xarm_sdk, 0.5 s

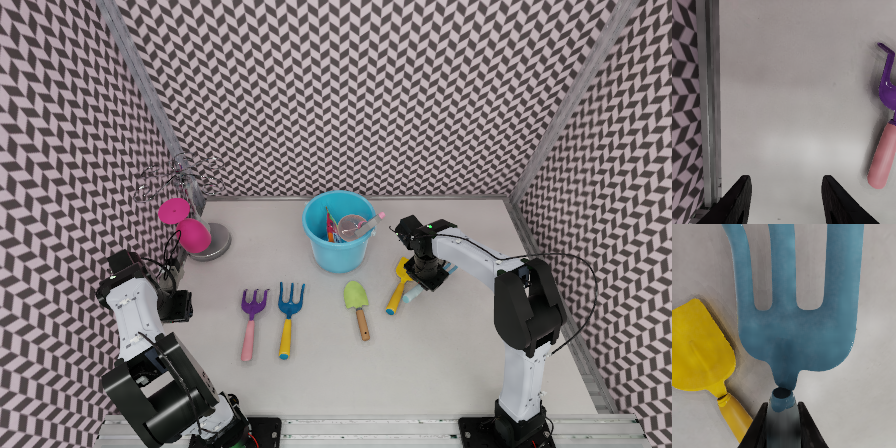R 355 -174 64, 8 -19 -98, -77 -63 6, 21. L 239 464 129, 25 2 -97, 9 -100 0, 51. Camera -106 69 884, 64 1 -77, 0 -100 -1
right.set_servo_cartesian([355.3, -174.2, 63.6, 176.6, -11.4, -50.0])
right.set_gripper_position(190)
left.set_servo_cartesian([239.0, 464.2, 129.1, -179.9, -14.3, 4.9])
left.set_gripper_position(463)

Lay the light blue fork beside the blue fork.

right.set_servo_cartesian([302.9, -133.5, 81.5, 179.5, -11.5, -40.2])
right.set_gripper_position(0)
left.set_servo_cartesian([238.9, 464.2, 129.1, -180.0, -14.2, 5.0])
left.set_gripper_position(464)
